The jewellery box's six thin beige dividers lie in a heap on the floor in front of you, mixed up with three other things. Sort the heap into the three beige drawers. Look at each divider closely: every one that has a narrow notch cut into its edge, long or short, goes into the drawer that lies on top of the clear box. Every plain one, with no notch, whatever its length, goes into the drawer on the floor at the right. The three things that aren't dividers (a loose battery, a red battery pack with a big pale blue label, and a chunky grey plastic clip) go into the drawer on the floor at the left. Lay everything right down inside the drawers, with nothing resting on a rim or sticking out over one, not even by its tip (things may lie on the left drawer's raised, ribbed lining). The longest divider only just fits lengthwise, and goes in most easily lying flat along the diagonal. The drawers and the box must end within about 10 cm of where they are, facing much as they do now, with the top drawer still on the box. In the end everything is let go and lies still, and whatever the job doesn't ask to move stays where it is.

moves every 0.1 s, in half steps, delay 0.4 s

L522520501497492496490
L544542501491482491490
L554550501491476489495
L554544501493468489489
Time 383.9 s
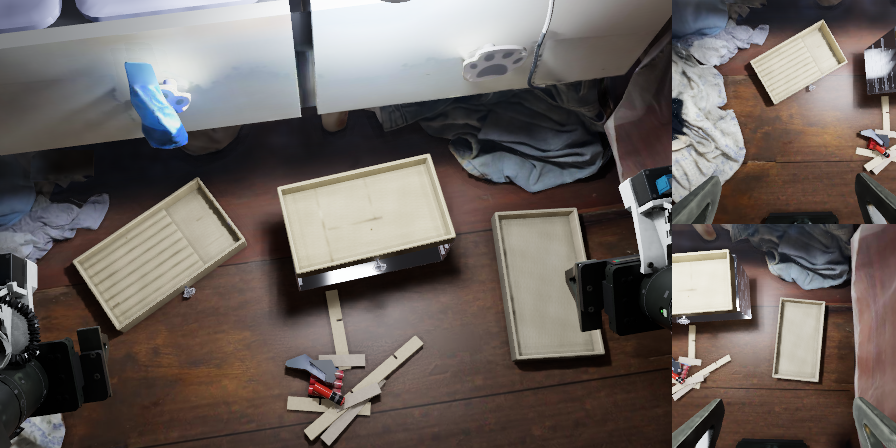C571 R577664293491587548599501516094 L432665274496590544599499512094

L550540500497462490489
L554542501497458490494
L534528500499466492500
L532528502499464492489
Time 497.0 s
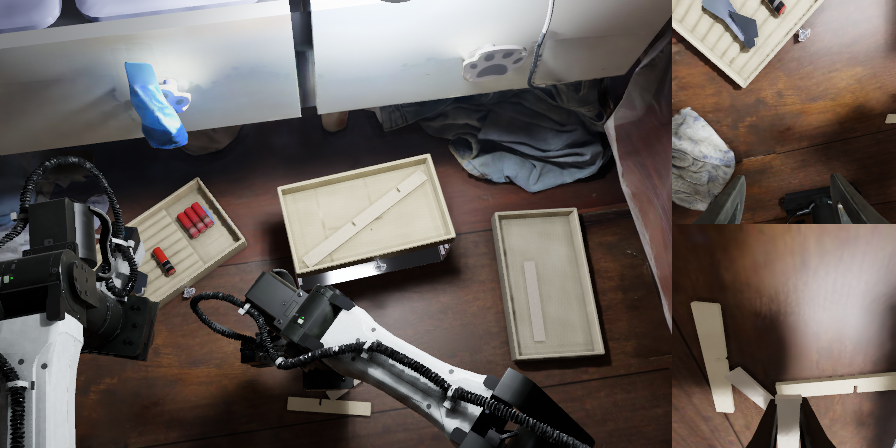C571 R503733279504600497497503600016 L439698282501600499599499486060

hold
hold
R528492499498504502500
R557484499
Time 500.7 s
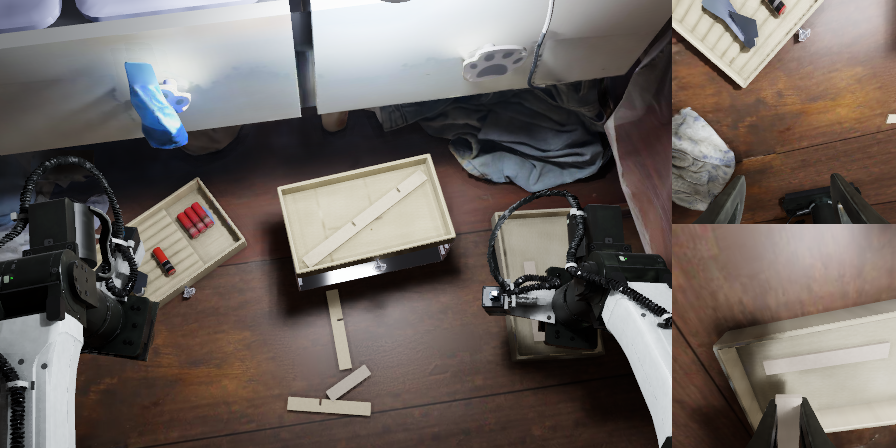C571 R580729292498600501513499599016 L439698282501600499599499486060

R497548494493500505500
R497544494493500505500
R497538494493500505514
R497536492493500505514
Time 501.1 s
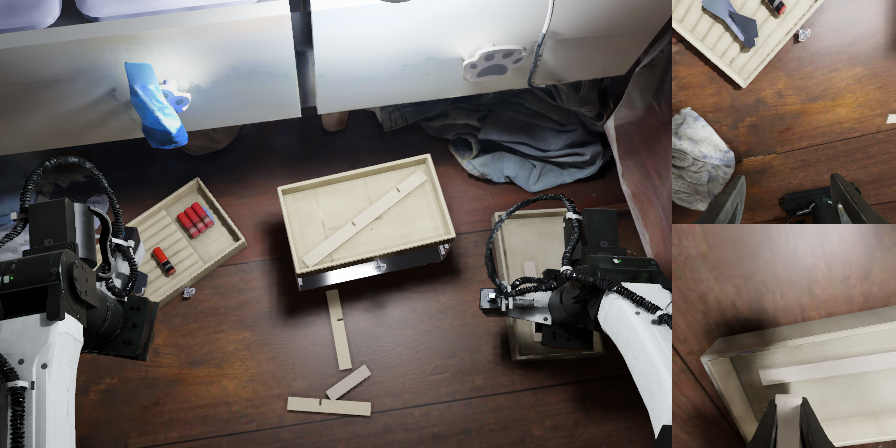C571 R580732293498600502512499599016 L439698282501600499599499486060

R497534490493500505509
R496536487491500505500
R497534488491500505500
R496534487491500505500
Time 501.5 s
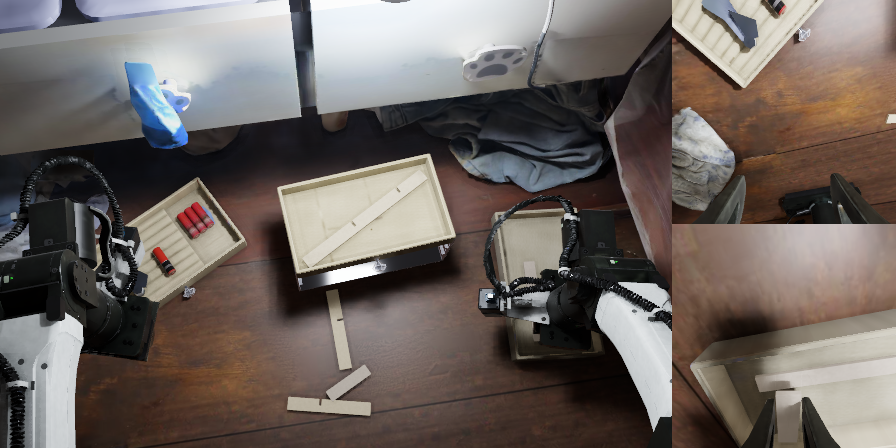C571 R580733293498600502512498599024 L439698282501600499599499486060

R496534487491500505500
R497534490491500505500
R497534488491500505500
R496534487491500505500
R495532489493500505500
R497532490493500505500
R497532490493500505500
R497532490491500505500
R496532487491500505500
R496532487491500505500
R497532488491500505500
R497532488491500505500
R497532488491500505500
R497532488491500505500
R497532488491500505500
R497528490494500503500
R497516496
R498506502
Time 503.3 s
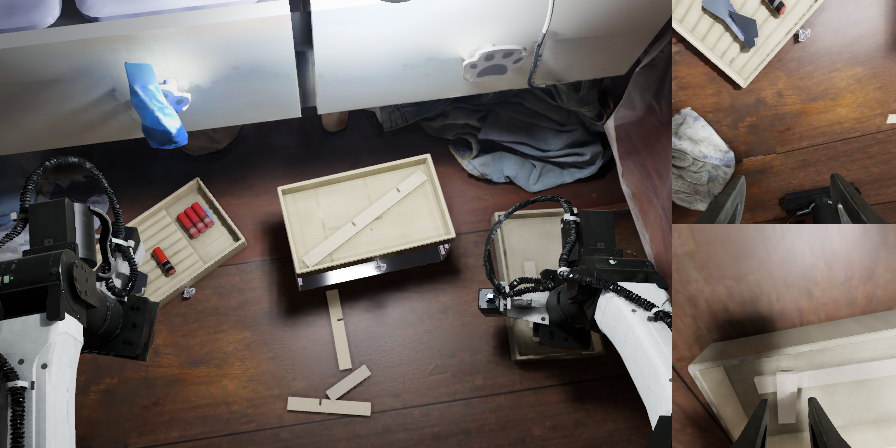C571 R580734293498600502512498599029 L439698282501600499599499486060

R498502504
hold
hold
hold
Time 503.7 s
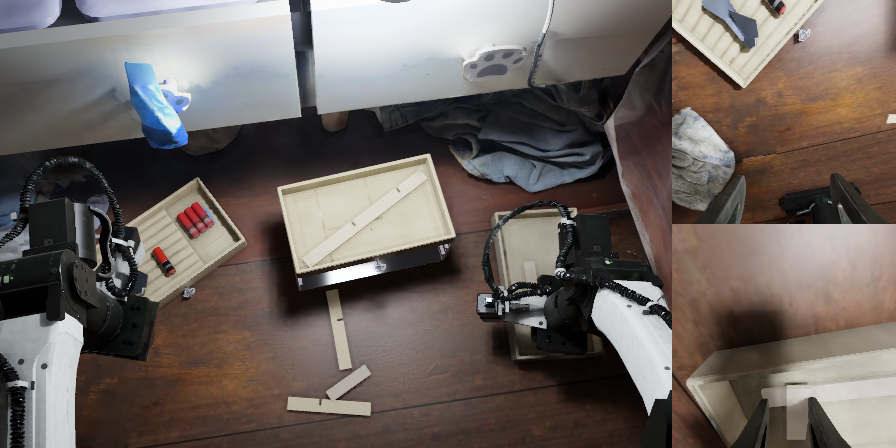C571 R580738291496600498512502599029 L439698282501600499599499486060

R498460500502506502500
R498416500504514502500
R473400493510530503500
R449396486516544504500
R425430469513550506505
R412464459509552507505
R432488459503548506500
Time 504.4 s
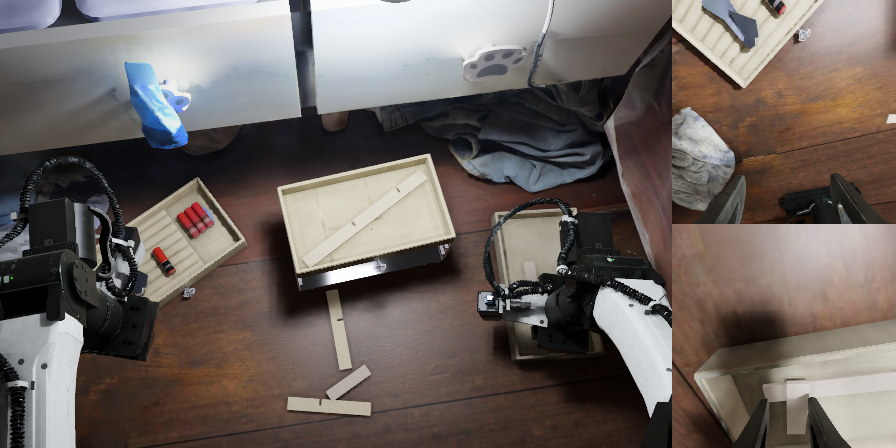C571 R580734292496600499515501599029 L439698282501600499599499486060

R436494464505552507500
R432490476511556505500
R439488485516548504500
R438488492520550504500
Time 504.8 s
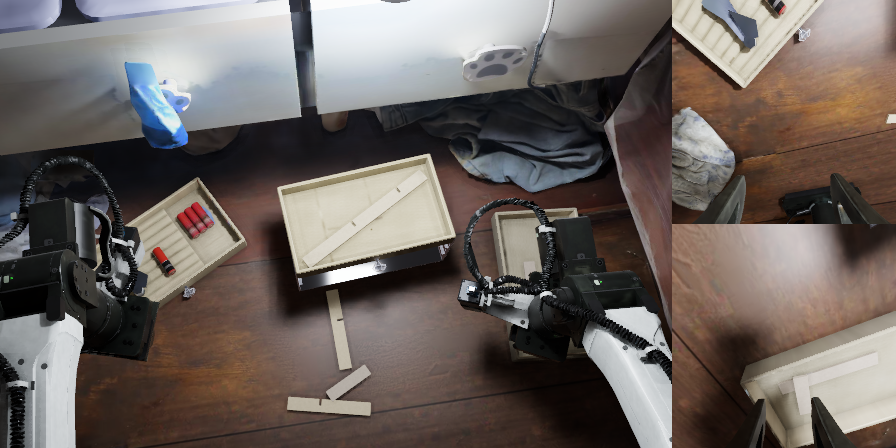C571 R568725289494600508531494595033 L439698282501600499599499486060

R436488496521556507500
R445488501522550505500
R437486504523552507506
R434486510525556509506
